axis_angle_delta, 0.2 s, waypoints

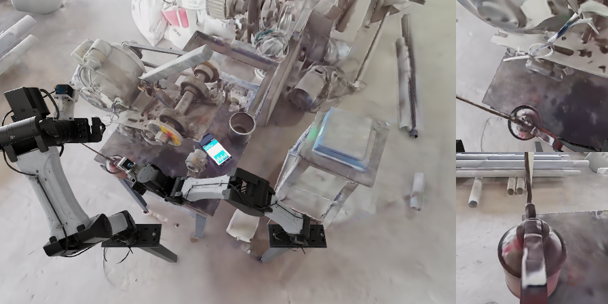R 199 307 141, 47 82 -31, 87 -49 4, 16. L 238 368 366, 63 -1 -78, 0 -100 1, 95. Camera -171 -41 978, 48 -1 -88, 0 -100 1

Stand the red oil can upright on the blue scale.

right position: 0.3 0.2 1.8; rotation: 0.98 -0.17 -0.05 3.5; gripper: 0.0
left position: 0.0 0.0 0.0; rotation: -0.59 0.67 -0.45 0.1
